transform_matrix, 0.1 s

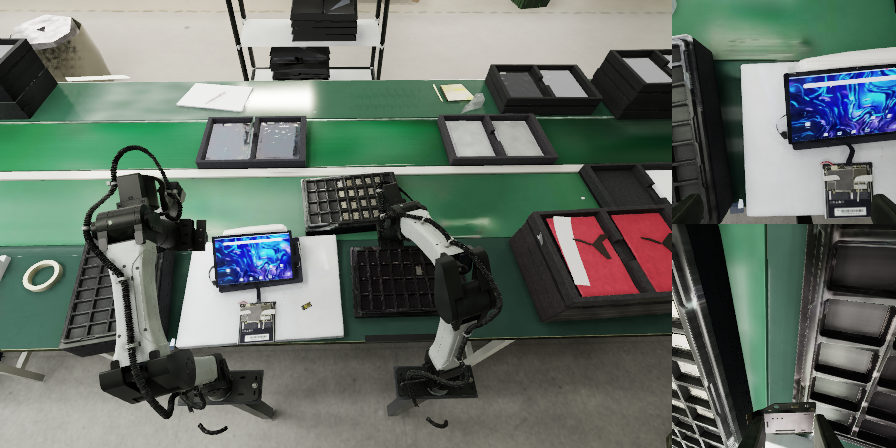R 393 -177 93, 31 5 -95, -95 -5 -31, 28. L 275 332 306, 45 1 -89, 0 -100 -1, 94. Camera -146 -5 990, 55 -2 -83, -3 -100 1
right matrix: 0.060 -0.950 0.307 0.393 -0.998 -0.047 0.048 -0.177 -0.031 -0.309 -0.950 0.093; gripper: 0.028
left matrix: 0.893 0.002 0.449 0.275 -0.004 -1.000 0.014 0.332 0.449 -0.014 -0.893 0.306; gripper: 0.094

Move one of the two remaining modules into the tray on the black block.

right matrix: 0.038 -0.911 0.410 0.428 -0.999 -0.021 0.046 -0.143 -0.033 -0.412 -0.911 0.110; gripper: 0.023
left matrix: 0.893 0.002 0.449 0.275 -0.004 -1.000 0.014 0.331 0.449 -0.014 -0.893 0.307
